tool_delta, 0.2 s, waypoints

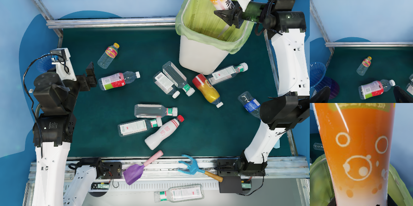R 230 523 530, -75 35 56, 50 -26 83, 48. L -263 546 309, -4 36 93, 100 0 4, 89. Camera 878, -1 95 31, 100 1 0

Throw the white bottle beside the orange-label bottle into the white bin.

R511504493499504497494 L500500500500500500501
